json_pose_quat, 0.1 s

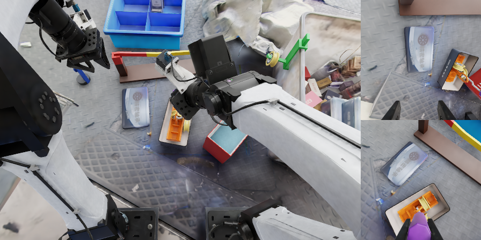R 314 10 210, 42 46 -79, 75 -67 1, 21. L 395 222 234, 3 -21 -98, 11 -97 21, 44. Camera 56 4 659, 39 0 -92, -1 -100 0
{"right": {"position": [0.314, 0.010, 0.210], "rotation": [0.130, -0.862, -0.388, -0.300], "gripper": 0.021}, "left": {"position": [0.395, 0.222, 0.234], "rotation": [0.104, 0.993, 0.054, 0.010], "gripper": 0.044}}

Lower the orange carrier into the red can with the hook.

{"right": {"position": [0.315, 0.015, 0.219], "rotation": [0.140, -0.854, -0.392, -0.311], "gripper": 0.005}}
